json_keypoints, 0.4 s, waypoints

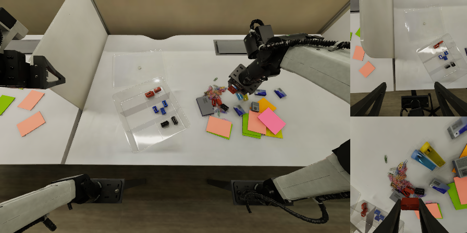R 391 -235 108, 26 5 -96, -64 -74 -21, 34. L 275 348 296, 46 -2 -89, -3 -100 1, 94. Camera 57 5 554, 41 1 -91, 1 -100 -1
{"right": {"points": [360.1, -241.0, 223.2, 408.7, -214.8, 113.3, 374.2, -254.5, 101.8]}, "left": {"points": [220.3, 350.1, 402.8, 273.9, 290.6, 296.8, 276.8, 404.6, 295.6]}}

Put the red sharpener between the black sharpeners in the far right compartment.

{"right": {"points": [363.1, -121.8, 232.1, 409.0, -86.9, 124.6, 398.4, -127.9, 115.5]}, "left": {"points": [220.2, 350.0, 402.9, 273.8, 290.6, 296.9, 276.8, 404.5, 295.8]}}
